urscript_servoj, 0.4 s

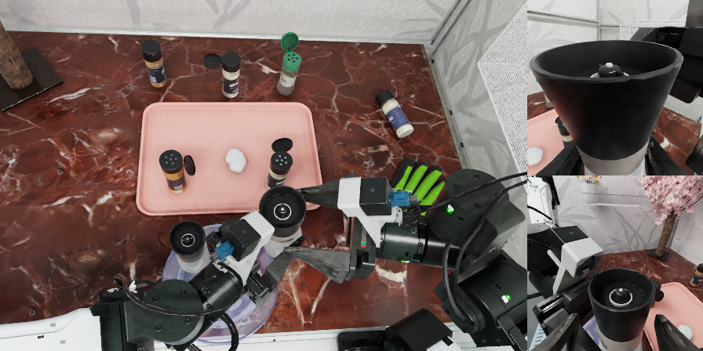R joints 23 36 36 -16 -53 -13, 151 -94 283, 23 96 -16, 97 -23 0, 70. L joints -80 81 34 46 -29 -5, 158 -82 233, 64 -77 -1, -76 -64 9, 52. Camera 7 -1 711, 43 -11 -89, -6 -99 10
servoj([0.3986, 0.6299, 0.6268, -0.2769, -0.9199, -0.2272]) # right
rq_move(63) # right
servoj([-1.3888, 1.4051, 0.5870, 0.8092, -0.5094, -0.0887]) # left
rq_move(113) # left

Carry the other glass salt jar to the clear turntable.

servoj([0.1062, 0.5787, 0.6973, -0.5387, -1.2218, -0.4348]) # right
rq_move(62) # right
servoj([-1.4160, 1.3918, 0.5604, 0.8319, -0.6076, -0.0942]) # left
rq_move(226) # left
